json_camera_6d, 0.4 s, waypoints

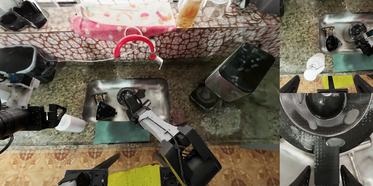R -36 114 704, -18 7 98, 88 -43 20, 54. L -304 59 372, 0 -7 100, 100 -1 0, 95. Camera 679, 1 -39 -92
{"right": {"position": [-0.036, 0.114, 0.704], "rotation": [-0.431, -0.902, -0.016, 0.883, -0.426, 0.197], "gripper": 0.054}, "left": {"position": [-0.304, 0.059, 0.372], "rotation": [-0.007, -0.998, -0.069, 1.000, -0.006, -0.004], "gripper": 0.095}}

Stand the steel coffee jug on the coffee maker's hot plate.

{"right": {"position": [-0.038, 0.108, 0.704], "rotation": [-0.432, -0.901, -0.042, 0.879, -0.431, 0.206], "gripper": 0.013}, "left": {"position": [-0.304, 0.059, 0.372], "rotation": [-0.007, -0.998, -0.069, 1.000, -0.006, -0.005], "gripper": 0.095}}
